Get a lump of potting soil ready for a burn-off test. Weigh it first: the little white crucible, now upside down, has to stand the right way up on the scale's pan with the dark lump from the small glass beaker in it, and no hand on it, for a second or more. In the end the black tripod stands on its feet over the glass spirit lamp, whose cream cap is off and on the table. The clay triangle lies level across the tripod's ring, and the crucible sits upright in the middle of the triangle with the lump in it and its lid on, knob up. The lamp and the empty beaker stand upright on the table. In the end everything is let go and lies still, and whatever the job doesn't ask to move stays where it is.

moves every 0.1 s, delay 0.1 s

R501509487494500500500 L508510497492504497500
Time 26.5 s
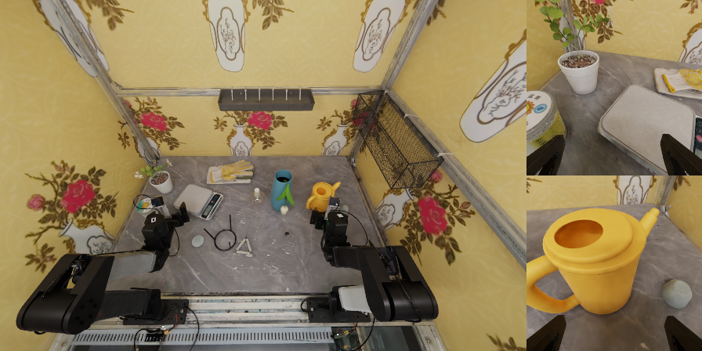C550 R566683351514543589599500484089 L402673350479529593597495524089

R501518473488500500500 L516519493485508493500
R502520449483501500500 L531512493479514485500
R503519432479501500500 L544500495477518478500
R508511426475503503486 L553486495475519471500
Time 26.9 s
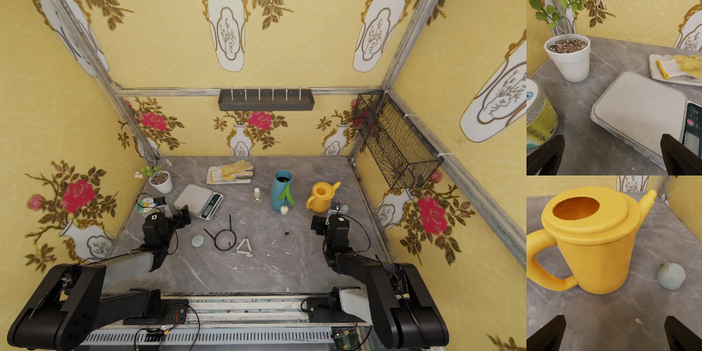C550 R566683340514550586599499484089 L407673350490542590598488516089

R512510426469504505486 L559484491472520467500
R523509455467506507484 L561485485468519465486
R529502485468507509491 L560484481466518464486
R533506519472506509500 L559481477464515465484
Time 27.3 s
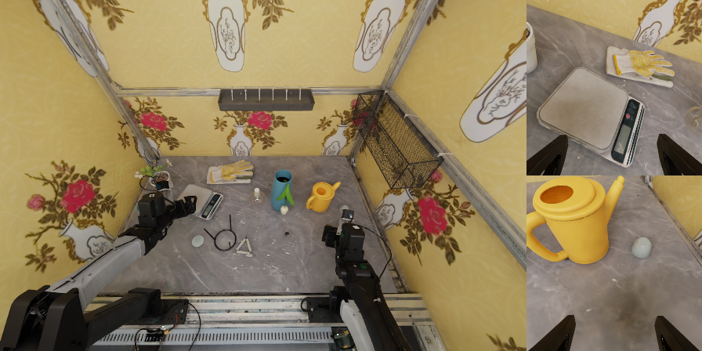C550 R573678329518562576597500477069 L421663352518554582593464504079

R533505542479504508500 L557481475462514466491
R531506554487501505500 L555480471461512467495
R529504559493500502500 L552478469460510468500
R522498548 L550476466459509470500
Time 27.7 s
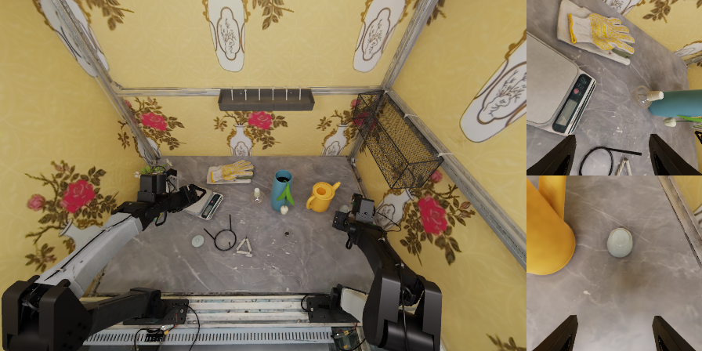C550 R585684340517583554595501469067 L437653350547565560577437508067

R516498537501499499500 L549473465458508471500
R509496519 L547471463456507472500
R506495511 L545469462455507473500
R504494507 L543468460455506475500
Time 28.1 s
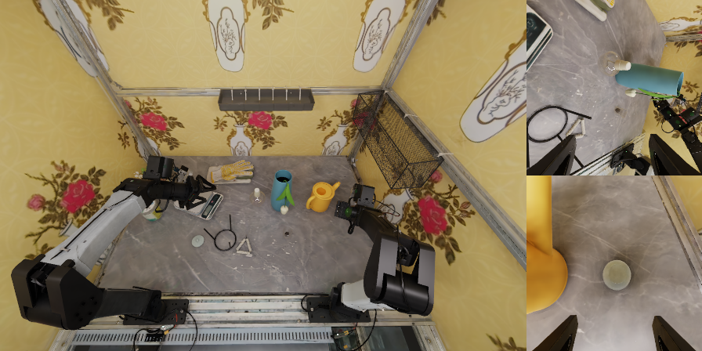C550 R589685350516584553595501469067 L451644345568565533559424527067

R503494506 L541468459454505476500
R503494506 L538467458454504478500
R503495506 L535466460454504479500
R503496505 L531468463457503481500
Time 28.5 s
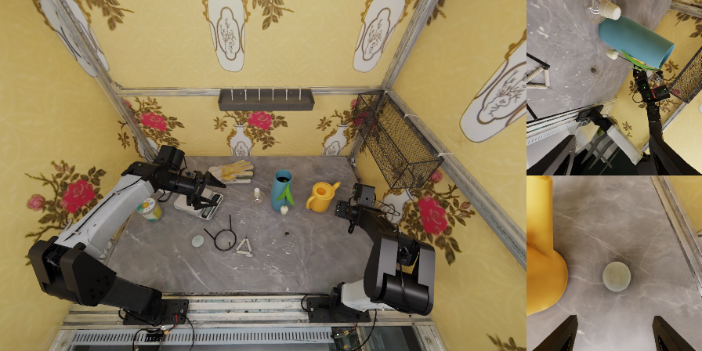C550 R589684351517583553595501469067 L463635337583556506545428553067

R502498503 L528470465459503483500
L521477472467502488500
L515482481475501492500
L509487487483500495500
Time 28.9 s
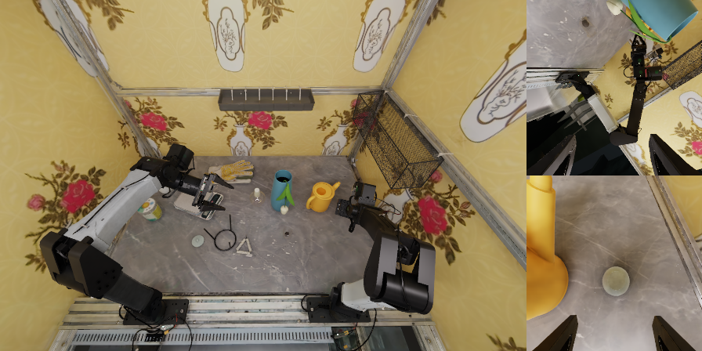C550 R590683352517583554595501469067 L471628330590542488536443574067

L505490491488500496500
L504492493491501497500
L503493493493501497500
L503493494494502497500
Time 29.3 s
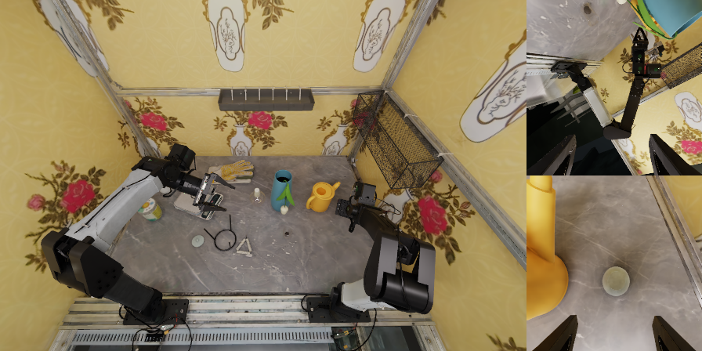C550 R590683352517583554595501469067 L472627329590541487535447577067

L503494494494502498500
L502495495495502498500
L501497496497501499500
L500499497
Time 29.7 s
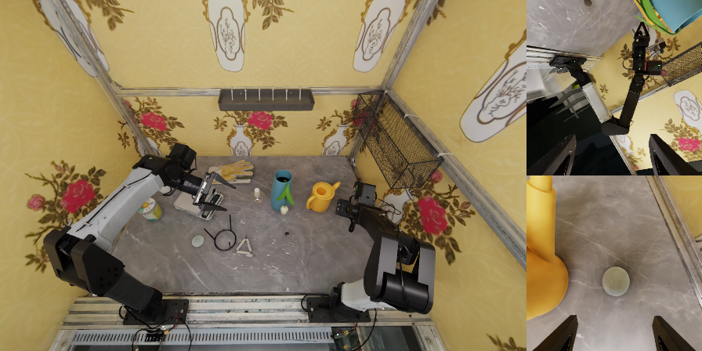C550 R590683352517583554595501469067 L472626328591538484535450579067

hold
hold
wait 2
R503504507501500500500
R505508514503500499500
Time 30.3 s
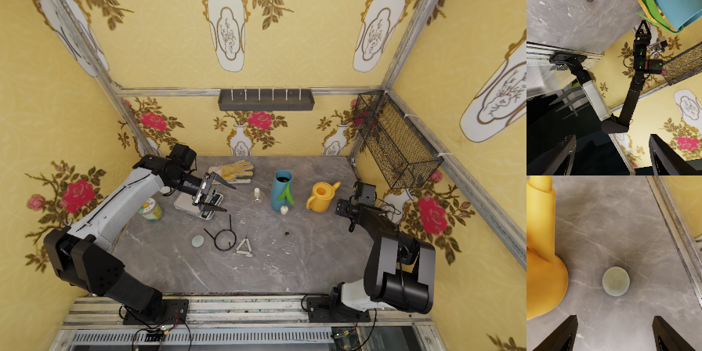C550 R590684352517583554595501469067 L472625328591538483535451580067

R507518521
R508524525503500499500
R508525524502500499500
R507521521
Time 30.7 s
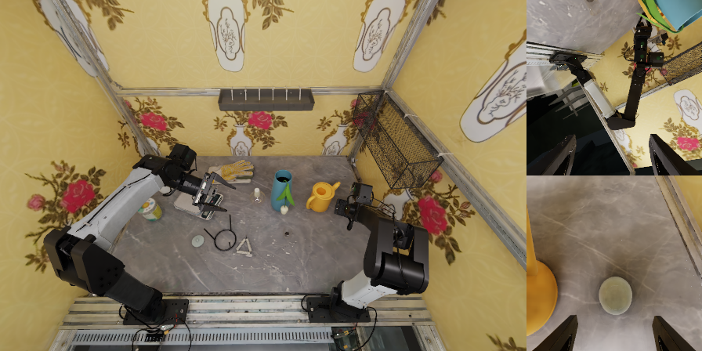C550 R592692357516583553595501469067 L472625328591538483535451580067

R505513514502500499500
R503508509
R502502506
R501500504
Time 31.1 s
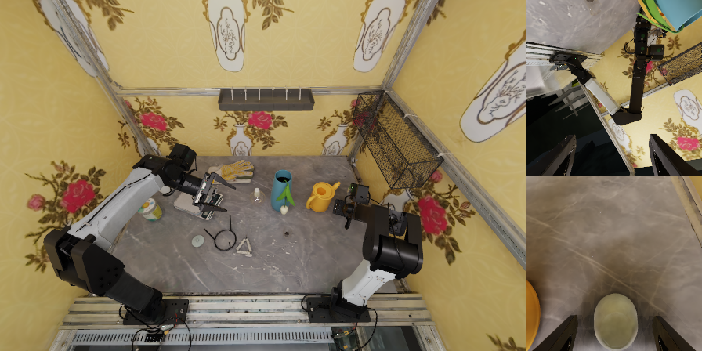C550 R593697360516583553595501469067 L472625328591538483535451580067

R501500502
hold
hold
hold
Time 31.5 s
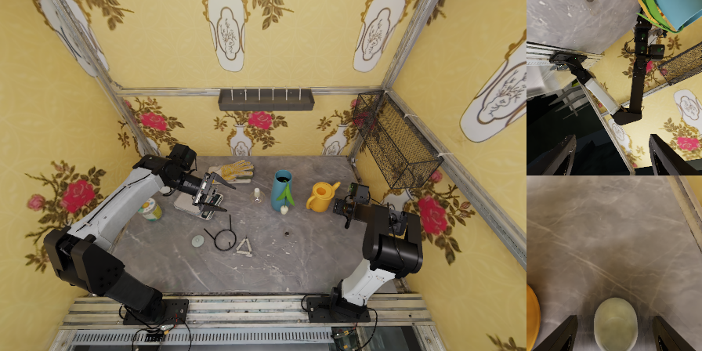C550 R593697361517583554595501469067 L472625328591538483535451580067

hold
hold
hold
R499501499499500501460
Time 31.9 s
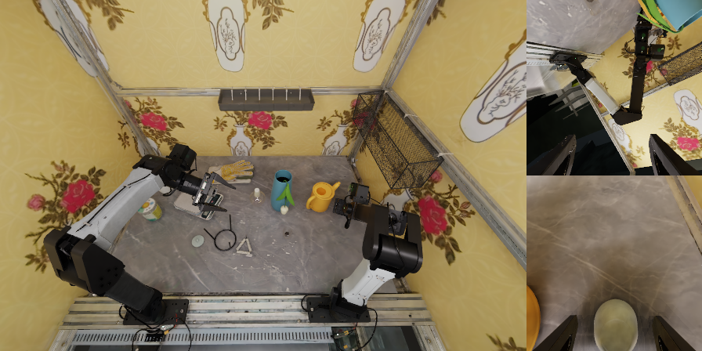C550 R593697361517582554595501469067 L472625328591538483535451580067

R499501499499500501460
R499501499499500501460
R499501499499500501463
R499501499499500501463
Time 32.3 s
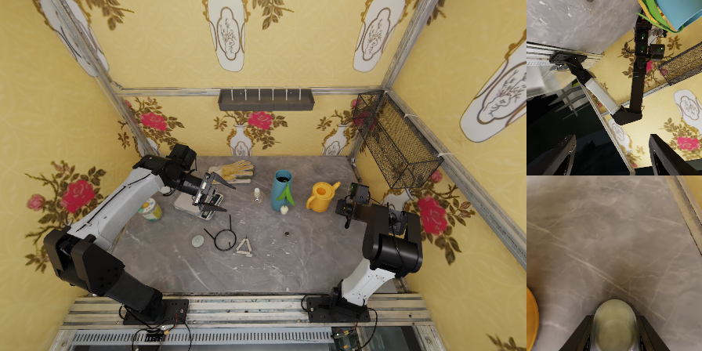C550 R593697361517582554595500469039 L472625328591538483535451580067

R499500499499500500463
R498498496497500501490 L506503507503500499500
R497495493496500502490 L511505515506500499500
R496482492496500502490 L523513527506499499500
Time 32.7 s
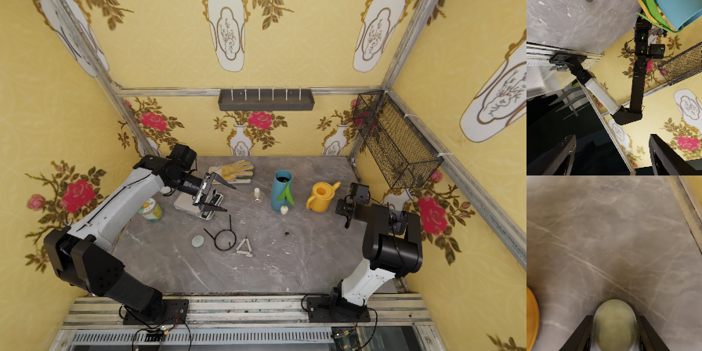C550 R593697361517583553595501469039 L473626328591538484535450579067

R496469492 L533520537505499499500
R491453486503499501490 L539530542501498500500
R487441484509499500490 L540534544498498500500
R477439470513498501490 L531526535497497500500
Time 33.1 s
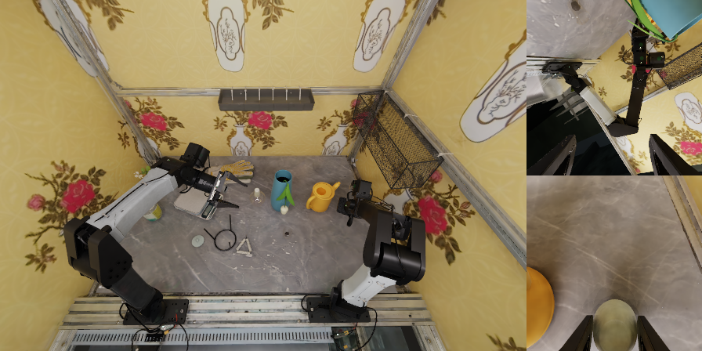C550 R592689359515584552595502470039 L482632335591538483536448577067

R468447457514498503490 L522516527497497500500
R461458447513498506490 L512505518
R456461448514498507490 L507500514
R455463452516498509490 L505500511
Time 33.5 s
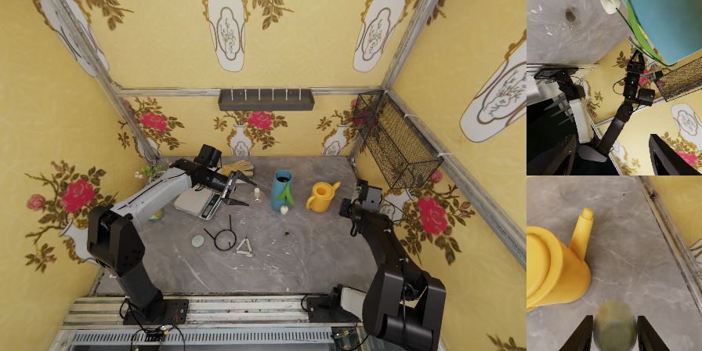C550 R582667345512572568596509473039 L488637340591538483535451580067

R454465454517498510490 L504502510
R454467460520499512490 L504502509
R454468464521500513490 L503502509
R450466473525500518490 L503503507
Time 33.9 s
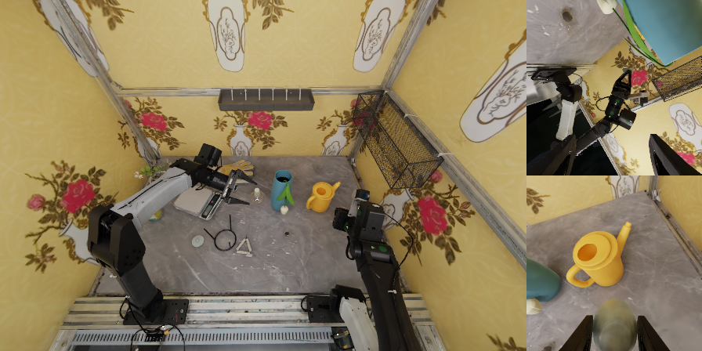C550 R568654333504557582596520482039 L489637341591537484534451580067

R450462481528502522490 L502503504
R443459490530499531490 L501501502
R439455497532497539490
R437456505530494544490
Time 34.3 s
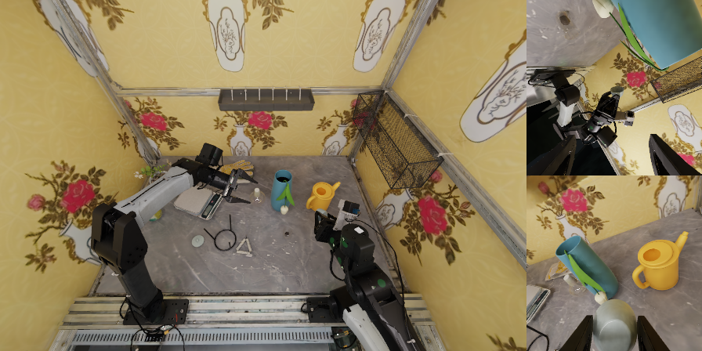C550 R545644325481532593590543504039 L489638343591538484534451580067

R437455509527491548490
R441457518524489547490
R441458521522486546490
R444460525521486544490
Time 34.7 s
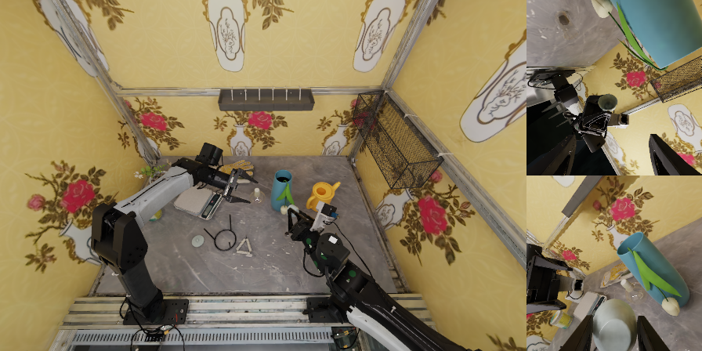C550 R522642329461509591570568523039 L489638343591538485534450580067

R443460525520483543490
R453474522514487535490
R463486519508490527490
R480472509509494522490
